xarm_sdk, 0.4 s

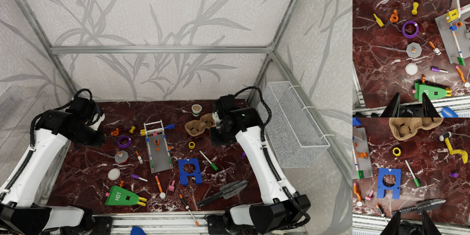R 264 -246 269, 31 4 -95, 13 -99 0, 31. L 261 240 268, 31 -4 -95, -14 -99 0, 31. Camera -121 -72 892, 63 0 -78, -1 -100 0
right.set_servo_cartesian([264.4, -246.2, 269.2, 179.8, -18.3, 7.6])
right.set_gripper_position(278)
left.set_servo_cartesian([261.5, 239.7, 267.9, -179.8, -18.1, -8.3])
left.set_gripper_position(282)

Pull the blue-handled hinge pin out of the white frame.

right.set_servo_cartesian([268.7, -242.3, 265.5, 174.5, -26.0, 17.7])
right.set_gripper_position(270)
left.set_servo_cartesian([261.3, 239.8, 267.9, -179.8, -18.1, -8.3])
left.set_gripper_position(268)
